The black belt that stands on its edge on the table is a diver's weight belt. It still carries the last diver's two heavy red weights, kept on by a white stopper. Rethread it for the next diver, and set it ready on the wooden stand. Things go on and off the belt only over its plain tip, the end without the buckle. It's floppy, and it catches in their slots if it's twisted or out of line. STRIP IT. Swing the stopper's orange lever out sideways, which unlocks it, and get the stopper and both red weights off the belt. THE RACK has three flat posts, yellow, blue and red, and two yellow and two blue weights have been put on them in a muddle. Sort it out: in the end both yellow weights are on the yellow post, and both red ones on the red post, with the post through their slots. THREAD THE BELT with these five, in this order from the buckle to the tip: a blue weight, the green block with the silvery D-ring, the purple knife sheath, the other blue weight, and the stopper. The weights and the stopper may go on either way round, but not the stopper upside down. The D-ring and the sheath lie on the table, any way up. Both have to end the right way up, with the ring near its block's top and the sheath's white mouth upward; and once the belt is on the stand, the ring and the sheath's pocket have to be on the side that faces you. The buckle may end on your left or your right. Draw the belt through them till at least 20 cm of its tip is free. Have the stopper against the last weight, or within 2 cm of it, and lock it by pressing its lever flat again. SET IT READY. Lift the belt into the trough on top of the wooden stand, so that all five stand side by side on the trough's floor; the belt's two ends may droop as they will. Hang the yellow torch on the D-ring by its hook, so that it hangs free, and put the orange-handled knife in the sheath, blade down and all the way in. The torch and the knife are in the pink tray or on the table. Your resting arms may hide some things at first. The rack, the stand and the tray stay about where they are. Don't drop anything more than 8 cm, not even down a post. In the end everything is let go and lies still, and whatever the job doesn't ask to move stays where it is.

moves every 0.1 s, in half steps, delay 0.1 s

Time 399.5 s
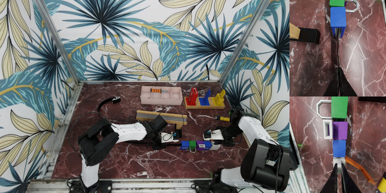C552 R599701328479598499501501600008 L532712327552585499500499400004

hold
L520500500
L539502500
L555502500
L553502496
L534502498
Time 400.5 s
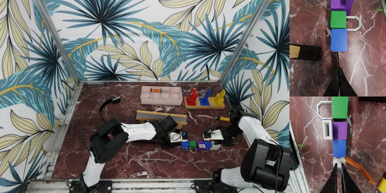C552 R599701328479598499501501600008 L545712328553585500499500400004

L516502497
L514502498
L514502498
L514502498
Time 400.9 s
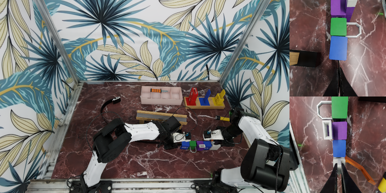C552 R599701328479598499501501600008 L548712328553585500499500400004

L512502497
L505502498
hold
L498502496
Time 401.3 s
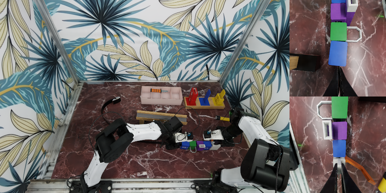C552 R599701328479598499501501600008 L550712328553585500500500400004

L497502497
L497502497
L497502497
L497502497
L497502499
L497502499
L498502496
L499502498
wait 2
L499502498498500501527
L499502498498500501527
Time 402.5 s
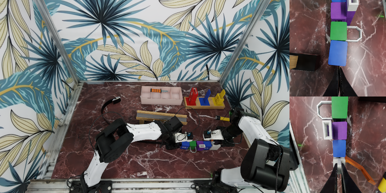C552 R599701328479598499501501600008 L550712328552585500500499400010

L499502498498500501519
L499504498
L497504499
L499504498
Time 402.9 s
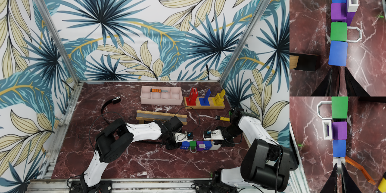C552 R599701328479598499501501600008 L550712328552585500500499400029

L475502498
L453502497
L424502496
L410490498
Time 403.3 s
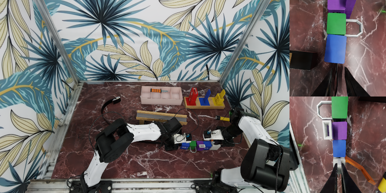C552 R599701328479598499501501600008 L544717325548588497501496400029

L440470509507502490500
L452468510509504490500
L457476506507506490500
L462482499505506491500
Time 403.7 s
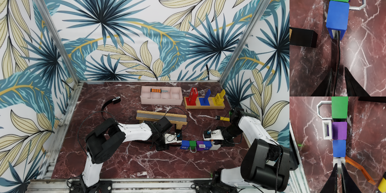C552 R599701328479598499501501600008 L534715326549587498502497400029

L477480502505506491500
L495478502505506491500
L501478502505506491500
L498478501505504491471
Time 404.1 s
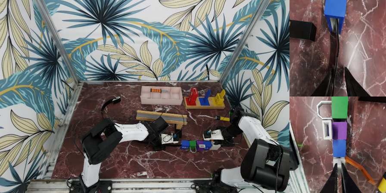C552 R599701328479598499501501600008 L532716327549587498501497400029

L499478503505504491471
L498480501504502494489
L502484504502502495500
L503488503
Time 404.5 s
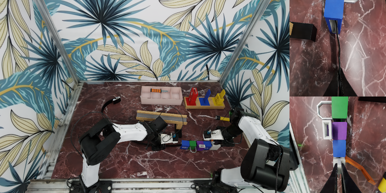C552 R599701328479598499501501600008 L531714326550586498500498400003

L503492503
L524490500
L544486500
L566484501
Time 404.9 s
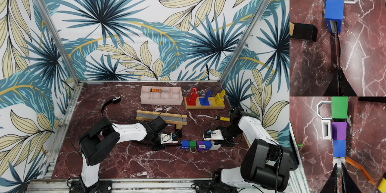C552 R599701328479598499501501600008 L531714327550587498500498400003

L579486507
L578490507504500494497
L571490508503498492497
L565490509503498492497
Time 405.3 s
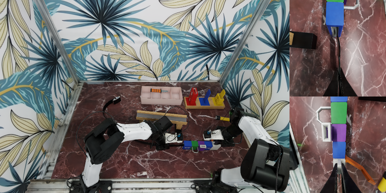C552 R599702329480598499501501600008 L537713326549587497499497400003

L569492507505498491497
L566492506505498491497
L555492506503498492497
L554492509503498492497
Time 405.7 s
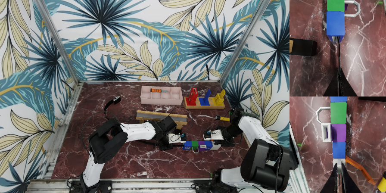C552 R599702329480598499501501600008 L541713326549587497499497400003

L554492509503498492497
L556492508503498492497
L555492506503498492497
L551492506503498492497
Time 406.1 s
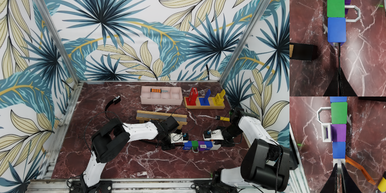C552 R599702329480598499501501600008 L544713327549587497499497400003

L546492506505498491497
L542492506505498491497
L540492506505498491497
L540492506505498491497
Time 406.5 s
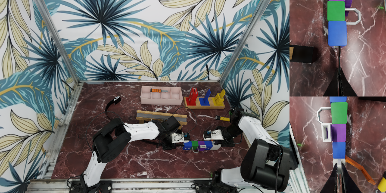C552 R599702329480598499501501600008 L545713327549587497500497400003

L540492506505498491497
L536492506503500492497
L527492506504500494497
L518494505502500495497
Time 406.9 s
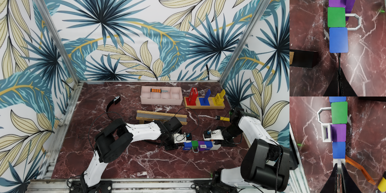C552 R599702329480598499501501600008 L548713327549587498500498400003

L511492504
L510492502
L508494503
L508494503
L508494503
L508494503
L508494503
L508492503
L508494503
